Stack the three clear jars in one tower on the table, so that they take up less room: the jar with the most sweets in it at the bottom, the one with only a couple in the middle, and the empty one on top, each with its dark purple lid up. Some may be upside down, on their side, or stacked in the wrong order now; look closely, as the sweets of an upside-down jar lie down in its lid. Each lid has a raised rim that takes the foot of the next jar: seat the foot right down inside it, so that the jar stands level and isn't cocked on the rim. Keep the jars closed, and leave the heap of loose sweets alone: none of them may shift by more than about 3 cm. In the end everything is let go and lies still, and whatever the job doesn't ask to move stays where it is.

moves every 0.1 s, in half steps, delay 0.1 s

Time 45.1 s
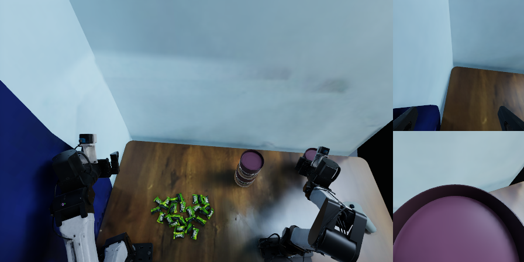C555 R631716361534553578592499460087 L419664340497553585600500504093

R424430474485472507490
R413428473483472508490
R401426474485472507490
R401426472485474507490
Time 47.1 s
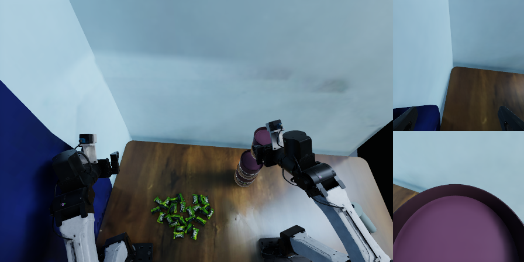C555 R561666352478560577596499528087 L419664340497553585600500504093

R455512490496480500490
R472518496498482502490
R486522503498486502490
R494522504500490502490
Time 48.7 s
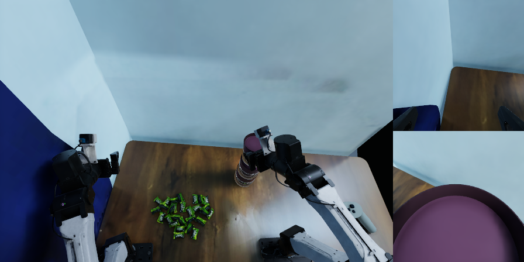C555 R555675351469563571592500540087 L419664340497553585600500504093

hold
hold
hold
hold
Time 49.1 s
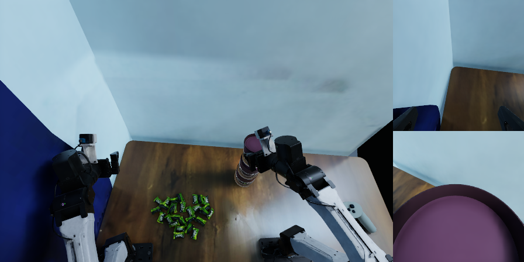C555 R555675350468562571591500541087 L419664340497553585600500504093

hold
R500506502
R502510502
R502514502498500500490
R502512502
R500510502
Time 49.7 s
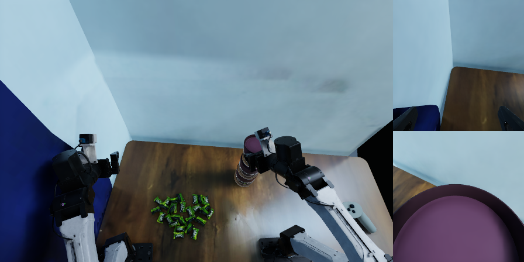C555 R555676351469563571592500540087 L419664340497553585600500504093

R500510502
R500508502
R500506502
hold
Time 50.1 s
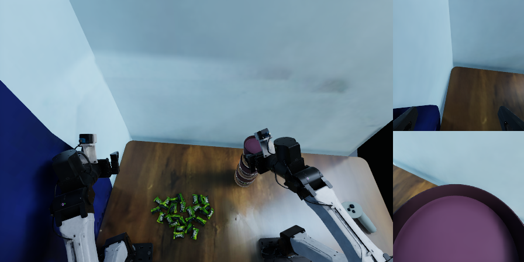C555 R556679351469563571592501540087 L419664340497553585600500504093

hold
hold
hold
hold
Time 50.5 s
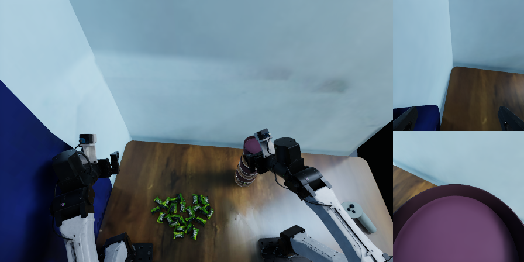C555 R555679351468563571592501540087 L419664340497553585600500504093

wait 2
R498500500
R498500502
R496502504
R496502504502500502490
R497502506
R495504506
R496504504
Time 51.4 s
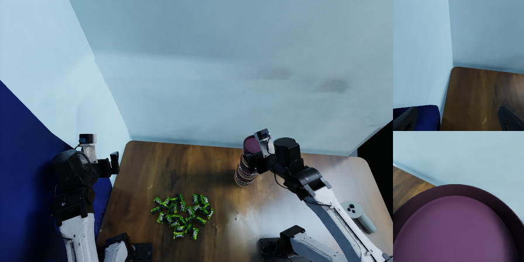C555 R555679351468562571591501540087 L419664340497553585600500504093

R496506504
R496508502502500502490
R498508500506500503490
R498506498508500503490
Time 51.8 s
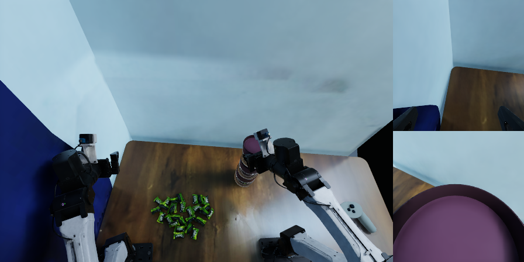C555 R555679352468561572591500541087 L419664340497553585600500504093

R499506494508500503490
R500506496508500503490
R502506498508500503490
R502506498508500503490
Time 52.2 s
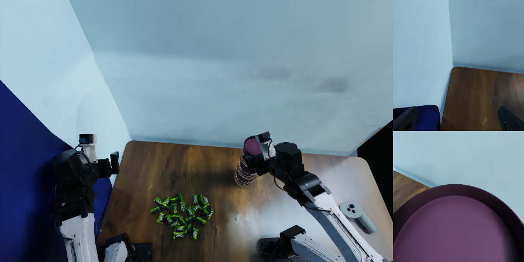C555 R555680351466556576591500541087 L419664340497553585600500504093

R500506496506500503490
R500506496506500503490
R500506496506500503490
R500506496504500504490
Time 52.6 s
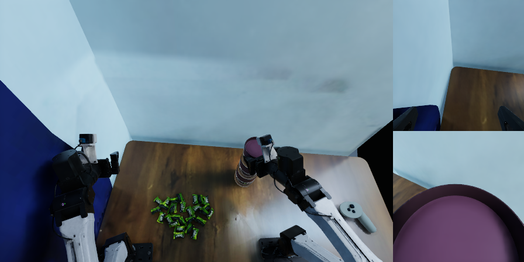C555 R556680350465552578591500541087 L419664340497553585600500504093

R500506496
R500504498
R500504500
R500504500
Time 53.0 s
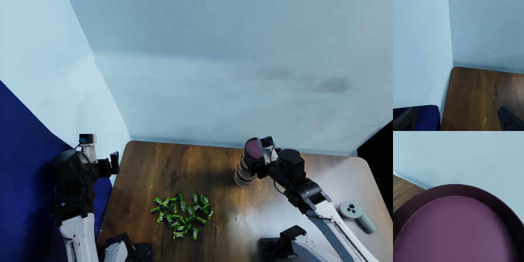C555 R556680350464550579591501541087 L419664340497553585600500504093

R500504500
R500504500
R500504500
R500504500
R500504500
R500504500
R500504500
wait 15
R502502500500500500514
R500502500500500500508
R500502500500500500507
hold
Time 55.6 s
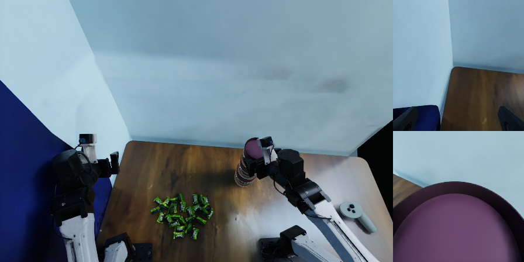C555 R556681350464550579591501541093 L419664340497553585600500504093

R500492500
R500492500
R500492500
R500494500
R503492492
R509492483500500498500
R512488475
R514488471
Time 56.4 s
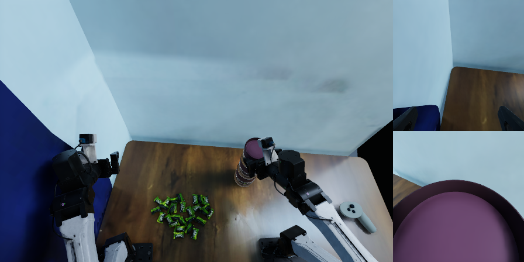C555 R556681349464550579591501541094 L419664340497553585600500504093

R513484469
R513478469
R515474469
R515472469
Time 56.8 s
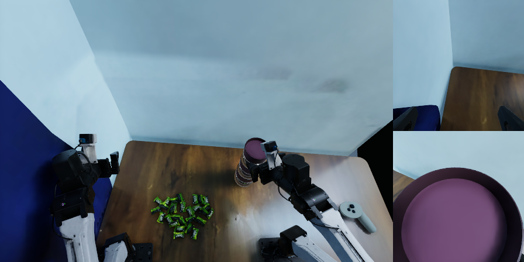C555 R558680344465551578591501541094 L419664340497553585600500504093

R518476458496498498500
R522480450492498497500
R526462433492498497500
R529448421496496496500
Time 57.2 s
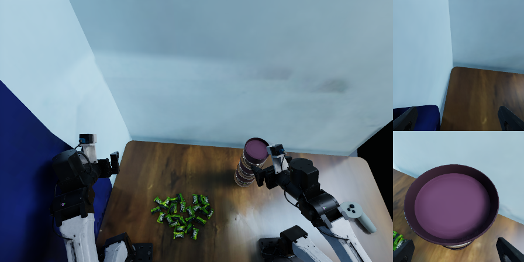C555 R561677339465552578592502540094 L419664340497553585600500504093

R528426431502498498500
R523418446504498500500
R511446469
R505484486
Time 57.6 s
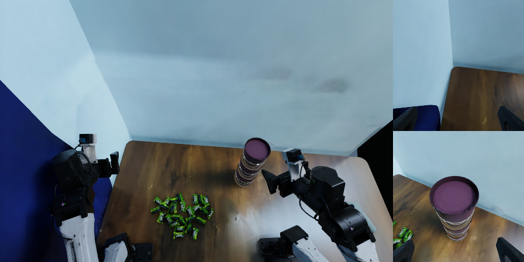C555 R566663329465547581592501540094 L419664340497553585600500504093

R497510494492496495500
R498512498494496495500
R498504498
hold
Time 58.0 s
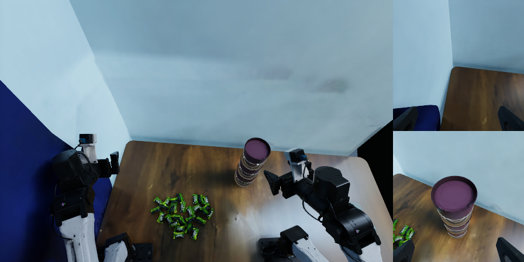C555 R566661327465549580592501540094 L419664340497553585600500504093

hold
R498496502
R498494500
R500494500
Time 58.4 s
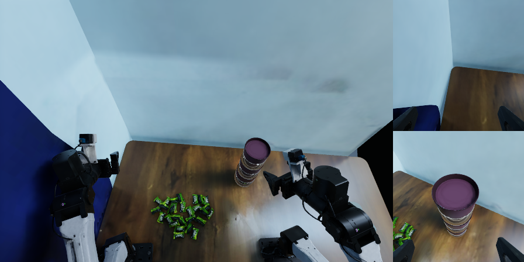C555 R566662327464550579591500541094 L419664340497553585600500504093

hold
hold
hold
hold
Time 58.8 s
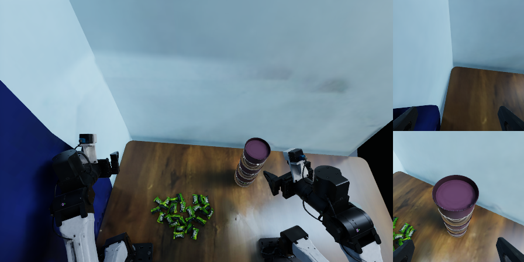C555 R566661327464550579591500541094 L419664340497553585600500504093

hold
hold
hold
hold
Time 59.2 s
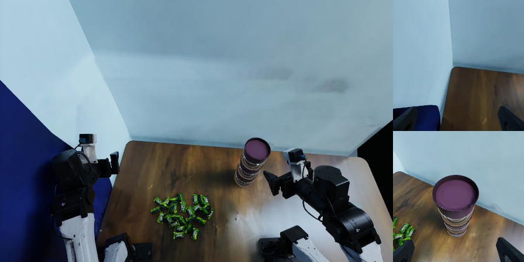C555 R566661327464550579591500541094 L419664340497553585600500504093

hold
hold
hold
hold
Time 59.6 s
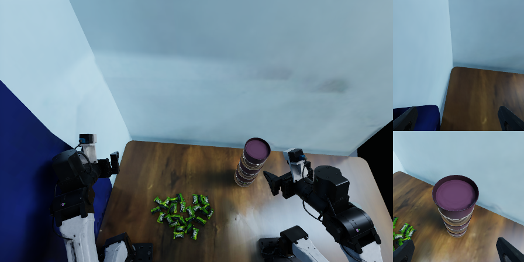C555 R566661327464550579591500541094 L419664340497553585600500504093

hold
hold
hold
hold
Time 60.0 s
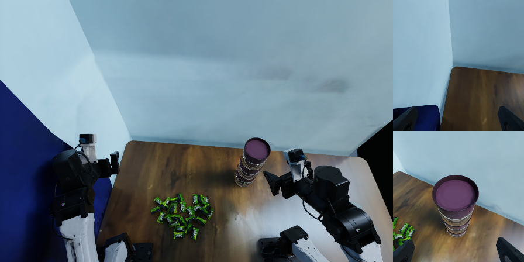C555 R566661327464550579591500541094 L419664340497553585600500504093

done
